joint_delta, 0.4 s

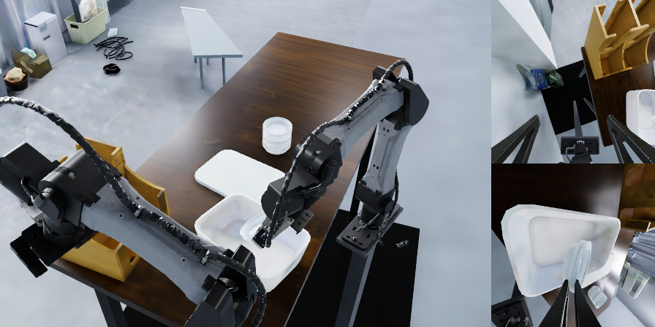R joints 79 87 68 -63 26 -18, 129 -42 153, 46 4 -89, 88 8 46, 10. L joints 13 77 99 -84 7 10, 277 354 328, 49 0 -87, 1 -100 1, 93. Camera -280 537 939, 49 -58 -65, -77 -64 0

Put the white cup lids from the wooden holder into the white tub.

R505518423587481504496
